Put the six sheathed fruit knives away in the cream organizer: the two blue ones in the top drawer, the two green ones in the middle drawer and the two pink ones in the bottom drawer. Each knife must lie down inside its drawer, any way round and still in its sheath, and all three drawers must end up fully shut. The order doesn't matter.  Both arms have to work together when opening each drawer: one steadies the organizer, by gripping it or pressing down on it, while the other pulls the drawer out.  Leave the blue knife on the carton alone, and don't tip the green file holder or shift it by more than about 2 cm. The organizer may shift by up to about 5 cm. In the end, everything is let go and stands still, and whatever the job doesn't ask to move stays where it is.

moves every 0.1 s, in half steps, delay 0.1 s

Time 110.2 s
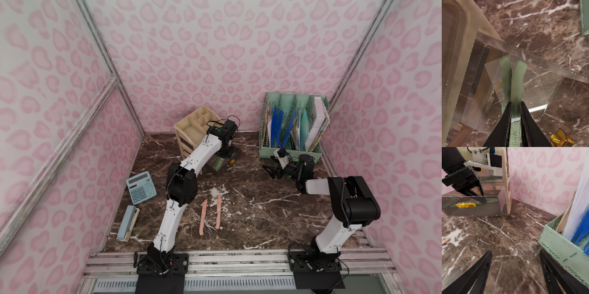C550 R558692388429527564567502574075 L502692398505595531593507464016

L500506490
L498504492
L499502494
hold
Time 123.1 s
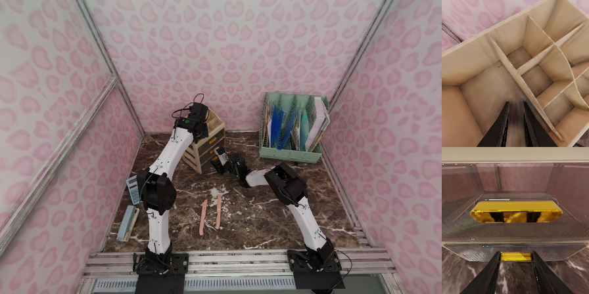C550 R489707404430528565568501573049 L469661410491577564599498517023

R500498500500500500460 L496530493488500503500
R502500500 L496530493488500503500
R500498498 L496530493488500503500
R503500495 L496530493488500503500
R506498492 L496530493488500503500
R525498476 L496530493488500503500
R542500460 L496530493488500503500
R561500441 L496530493488500503500
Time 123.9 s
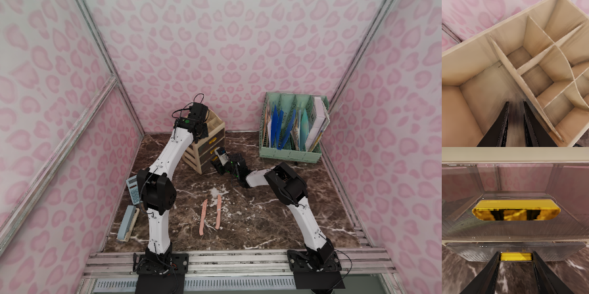C550 R491707402430528566568501573049 L469661410491577564599498517023

R568498436 L496530493488500503500
R568498438 L496528493490500502500
R549498454 L497528495490500502500
R543496462 L499528494490500502500
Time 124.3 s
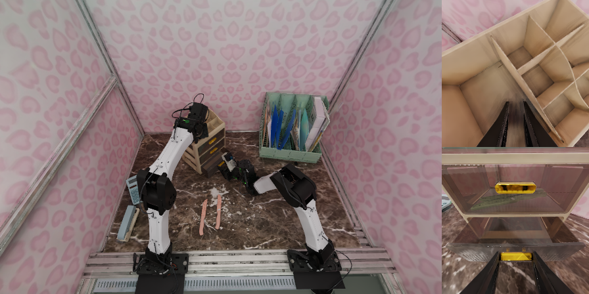C550 R500707393430528566569501573049 L469661410491577564599498517023

R537496465 L496528493488500503500
R541496462 L496528493488500503500
R535496465 L497528495490500502500
R530496471 L497528495490500502500
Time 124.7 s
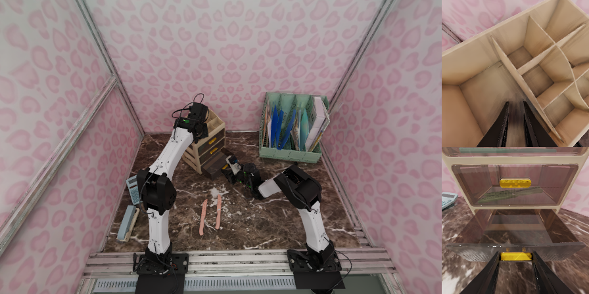C550 R505707389430528566569501572049 L469661410491577564599498517023

R525496476 L499528494490500502500
R523496476 L496528493490500502500
R523496476 L496528493490500502500
R523496476 L496528493488500503500
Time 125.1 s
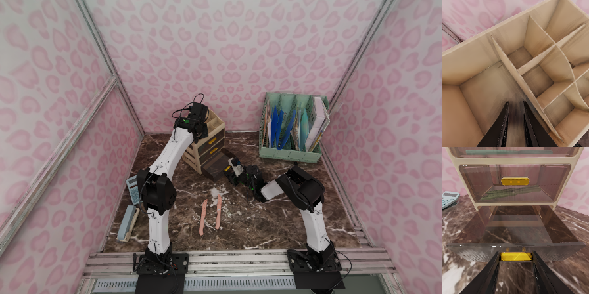C550 R507707387430528566569501572049 L469661410491577564599498517023

R523494476 L496530493488500503500
R518494480 L496528493490500502500
R513494483 L497528495490500502500
R510496488 L497528495490500502500
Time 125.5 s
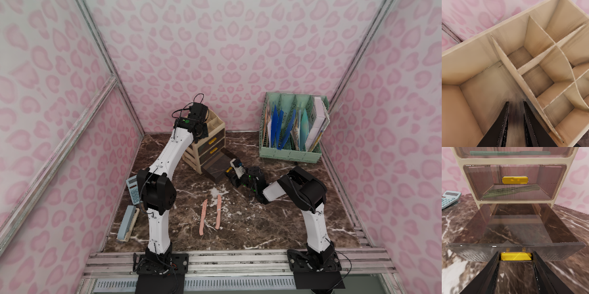C550 R508707385430528566569501572049 L469661410491577564599498517023

R510494488 L496528493488500503500
R512494489 L496528493488500503500
R508494490 L498528492490500502500
R503496493 L499528494490500502500
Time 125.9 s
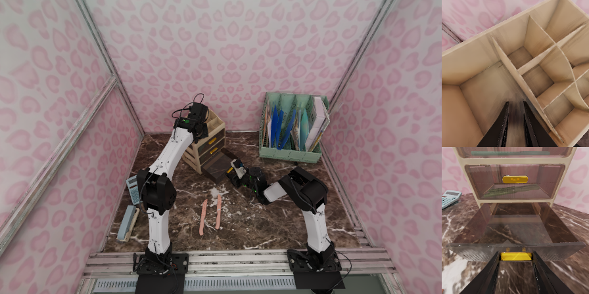C550 R510707384431528566569501572049 L469661410491577564599498517023

R497496495 L499528494490500502500
R497496495 L498528492490500502500
R497494497500496500528 L496528493490500502500
R499494496500496500528 L496528493488500503500
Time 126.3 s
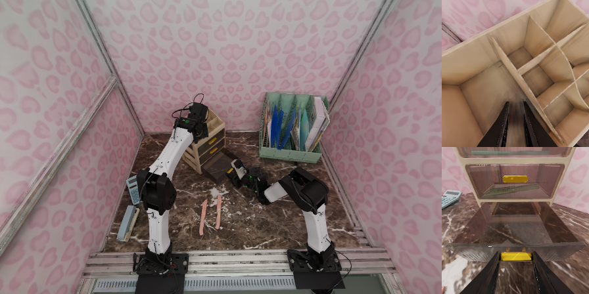C550 R510707384431528566569501572049 L469661410491577564599498517023

R497494497500496500525 L496530493488500503500
R498492502 L496528493490500502500
R501492506 L499528494490500502500
R502492508 L499526494490500502500
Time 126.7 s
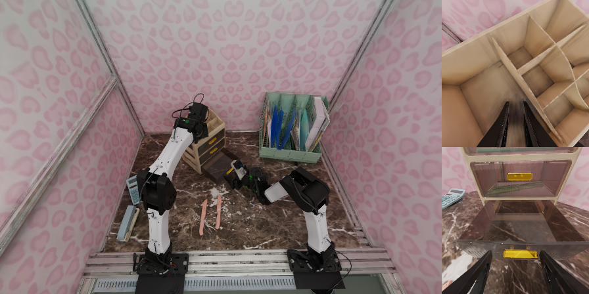C550 R509707382429530563567502574075 L469661410491577564599498517023

R502492508 L497526495490500502500
R519488492 L497498497495500503500
R536484476 L495470497498500502500
R555476461 L495442489503500503500
R561464460505502503500 L497416476509500504500
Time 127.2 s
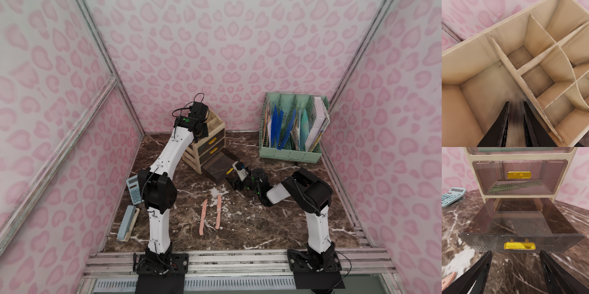C550 R513707380429531564567501574075 L469661409490578561599499517023

R541468474505502505500 L500416480513500503500
R533466491505500505500 L505398474521500501500
R527470500 L506384464527500502500
R535470502 L512368454531500501500
